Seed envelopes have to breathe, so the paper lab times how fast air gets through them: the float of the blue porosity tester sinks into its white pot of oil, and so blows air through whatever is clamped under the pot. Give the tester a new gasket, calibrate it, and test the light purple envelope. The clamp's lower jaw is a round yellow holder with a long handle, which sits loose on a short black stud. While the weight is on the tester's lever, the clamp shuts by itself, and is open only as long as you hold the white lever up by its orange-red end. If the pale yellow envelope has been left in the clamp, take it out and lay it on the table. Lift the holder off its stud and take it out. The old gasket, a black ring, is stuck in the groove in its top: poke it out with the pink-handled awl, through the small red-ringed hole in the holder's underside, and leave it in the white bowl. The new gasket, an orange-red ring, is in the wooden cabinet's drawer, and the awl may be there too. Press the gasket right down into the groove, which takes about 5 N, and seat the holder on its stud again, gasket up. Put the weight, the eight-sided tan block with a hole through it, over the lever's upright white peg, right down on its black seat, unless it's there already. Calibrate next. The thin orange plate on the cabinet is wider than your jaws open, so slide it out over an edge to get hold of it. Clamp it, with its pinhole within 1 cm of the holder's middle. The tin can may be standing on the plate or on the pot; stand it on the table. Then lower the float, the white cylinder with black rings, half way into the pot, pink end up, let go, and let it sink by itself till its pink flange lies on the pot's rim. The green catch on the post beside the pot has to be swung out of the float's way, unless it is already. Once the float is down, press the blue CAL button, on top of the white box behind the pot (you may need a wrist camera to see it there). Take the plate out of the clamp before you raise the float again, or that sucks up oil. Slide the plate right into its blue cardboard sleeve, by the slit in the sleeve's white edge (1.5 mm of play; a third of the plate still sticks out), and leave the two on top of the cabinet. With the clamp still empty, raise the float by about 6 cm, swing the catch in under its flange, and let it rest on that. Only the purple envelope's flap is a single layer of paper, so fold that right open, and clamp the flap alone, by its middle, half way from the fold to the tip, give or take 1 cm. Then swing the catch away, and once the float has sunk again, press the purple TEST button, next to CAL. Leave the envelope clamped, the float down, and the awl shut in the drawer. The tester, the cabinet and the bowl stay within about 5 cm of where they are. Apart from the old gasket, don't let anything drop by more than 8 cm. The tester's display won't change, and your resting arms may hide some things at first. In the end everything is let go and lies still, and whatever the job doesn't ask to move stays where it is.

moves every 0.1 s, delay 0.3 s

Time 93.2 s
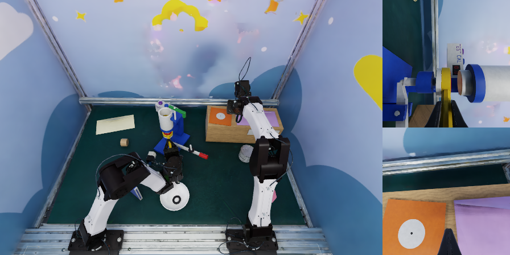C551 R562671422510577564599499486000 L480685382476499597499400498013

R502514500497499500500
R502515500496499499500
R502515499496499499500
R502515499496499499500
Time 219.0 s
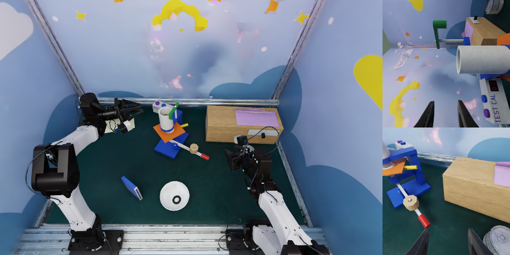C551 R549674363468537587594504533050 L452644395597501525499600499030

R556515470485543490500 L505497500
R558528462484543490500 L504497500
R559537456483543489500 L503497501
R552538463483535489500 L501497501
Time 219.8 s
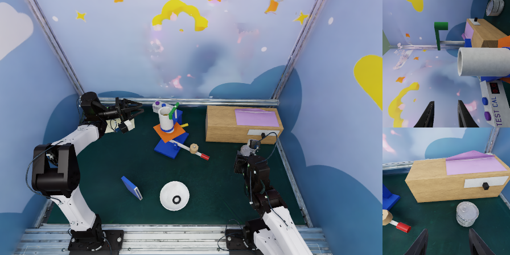C551 R562668354511539591599506486052 L453643394597501524499600498030

R556522449490539486500
R557512450493540487500
R557505450494540487500
R556503451494539485500
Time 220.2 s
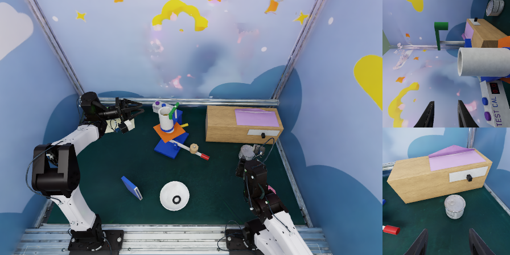C551 R568670348526539588595507469052 L453643394597501524499600498030

R553500452493538483500
R550498454494535483500
R548497454494533482500
R545494456495529481500
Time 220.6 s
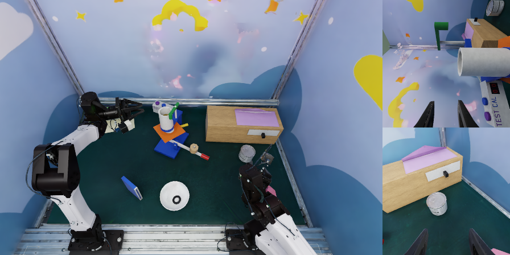C551 R575671341546540579583511446052 L453643394597501524499600498030

R540492459496526480500
R536490463495522479500
R533488465496519478500
R531485467496516478500
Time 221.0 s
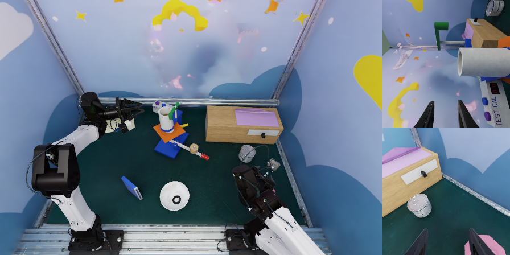C551 R581674335562543566569512428052 L453643394597501524499600498030

R529482469497514477500
R527482471497513478500
R526481473498511479500
R525478476498508479500
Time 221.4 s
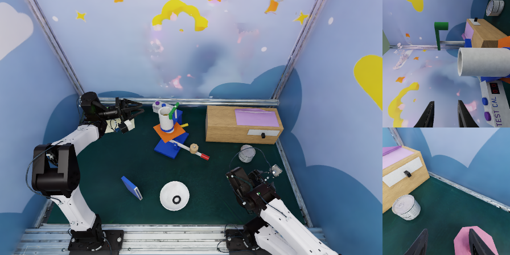C551 R583677331569544558559512420052 L453643394597501524499600498030

R523477479496505478500
R521479482494503476500
R520480484491502475500
R520480484492501476500
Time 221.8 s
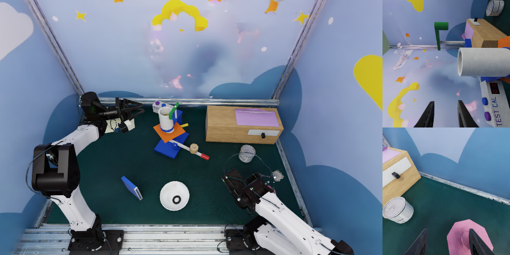C551 R584680327574546550549516414052 L453643394597501524499600498030

R520479484493500477500
R520478485493499477500
R521478485491498476500
R521478484490498476500
